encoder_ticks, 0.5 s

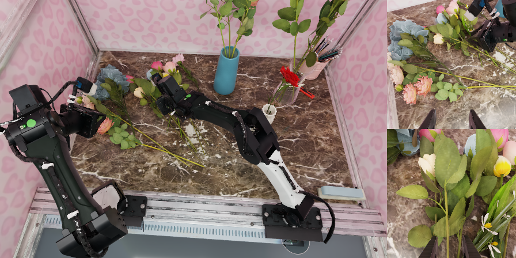R joints 52 140 116 -21 8 6, 406 185 80, 53 48 -70, 67 -74 0, 28. L joints 37 55 71 -78 36 47, 208 334 280, 66 -24 -72, -34 -94 0, 36. Camera -122 28 871, 46 3 -89, 6 -100 0
2641,3639,3362,1811,2139,2119,28,2465,2673,2858,1161,2453,2584,36

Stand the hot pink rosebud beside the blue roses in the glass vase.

2645,3649,3367,1823,2143,2120,26,2465,2673,2858,1161,2453,2584,37
